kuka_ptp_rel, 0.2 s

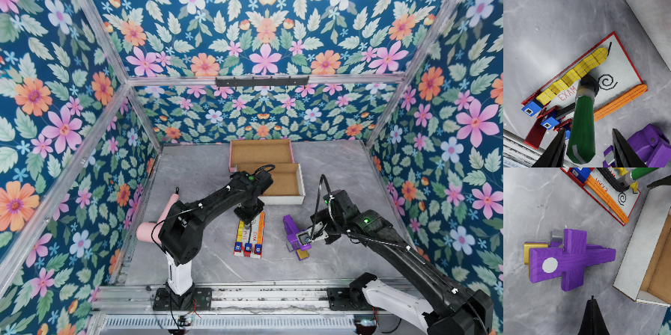R joints 29 59 50 -52 -13 -85, 202 -151 151, 29 41 -86, 81 38 45, 0. L joints -42 108 89 -70 1 -87, 264 70 96, -1 0 -100, 72 -70 -1, 44. Camera -107 50 910, 61 1 -79, 0 -100 -2

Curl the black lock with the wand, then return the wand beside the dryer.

L: PTP_REL {A1 -0.13, A2 -0.06, A3 -0.06, A4 0.00, A5 0.01, A6 21.35}
L: GRIP(44.9)
